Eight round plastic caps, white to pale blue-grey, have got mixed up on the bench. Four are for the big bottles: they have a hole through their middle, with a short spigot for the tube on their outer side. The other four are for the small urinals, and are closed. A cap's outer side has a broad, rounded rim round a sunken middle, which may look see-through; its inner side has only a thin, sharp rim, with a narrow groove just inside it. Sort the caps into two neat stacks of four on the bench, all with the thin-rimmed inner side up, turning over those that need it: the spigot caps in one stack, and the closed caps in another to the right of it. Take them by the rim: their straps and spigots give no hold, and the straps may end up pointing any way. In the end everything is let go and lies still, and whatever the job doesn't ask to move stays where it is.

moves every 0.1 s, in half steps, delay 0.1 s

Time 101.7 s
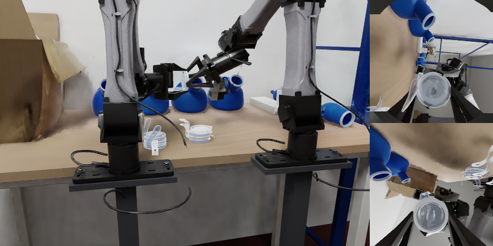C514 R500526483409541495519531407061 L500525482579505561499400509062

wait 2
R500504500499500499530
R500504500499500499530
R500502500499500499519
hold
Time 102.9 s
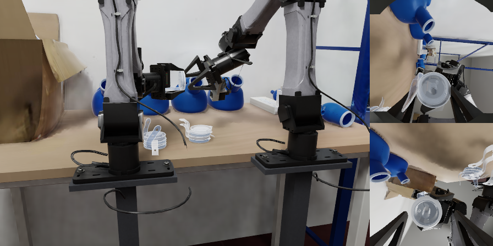C514 R502526482410543495520530407090 L496525483577504564499400508062

R551494513 L483526425497508500490
R547494506499494504500 L493516432502512510490
R548492499497494506500 L497504442506514520490
R547488500497494506500 L494510439504516534490
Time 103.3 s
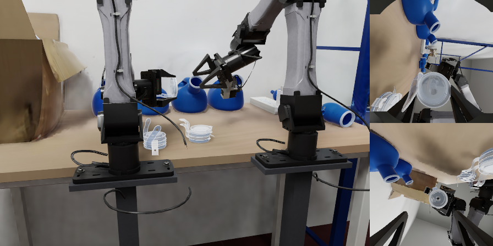C514 R510525485410544497519532407090 L491528475576506564500400509062

R545486499496496507500 L494532436494516544490
R524490495496496507500 L496552435483518550490
R513494493495496509500 L494562436478518551490
R504496496495498509500 L494564431476516554490
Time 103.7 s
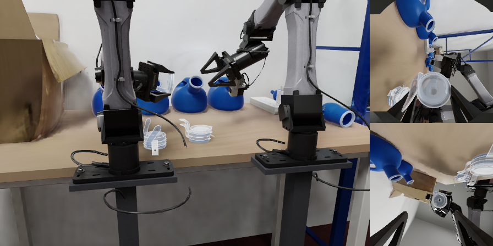C514 R516524485411545496521533408090 L489526470576517563522402501062

R503496500495500509500 L491562422477516558490
R503496503496500507500 L490558418479516560490
R503496503494500506500 L488556420480514558490
R504496504494500506500 L488556420480514556490
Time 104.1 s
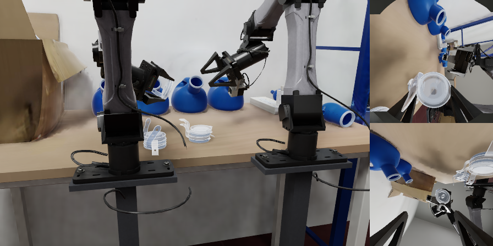C514 R516524485410544495521532408090 L486530465570540558549413502062

R503496503 L488550420481514554490
R501496501 L487540427484514554490
L491534428486514555490
L490532429486514555490
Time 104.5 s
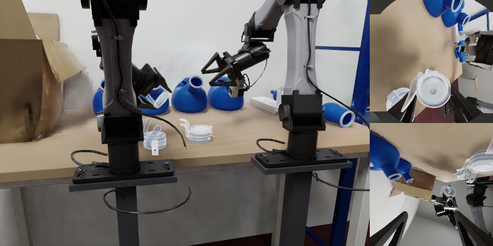C514 R517524485409542494521531407090 L483536457558561554571430503062

L487532432486514555490
L483532437487512554490
L482530438487512554490
L480530442488510555490
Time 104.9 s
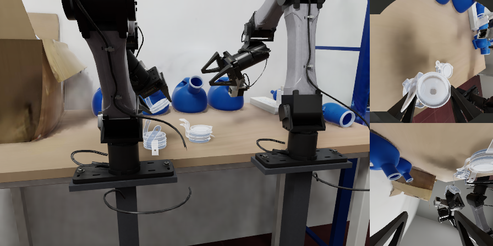C514 R517524485409542494521531407090 L482539451542576550588452499062

L480530445487508557490
L478530451488506558490
L472532454488504558490
L471524464490498543490
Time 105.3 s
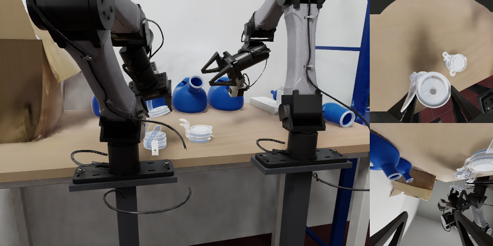C514 R517524485409542494521531407090 L482543446524585547597478491062

L470524468491494536490
L470524471491494533490
L477524469489496526490
L478528471488496519490
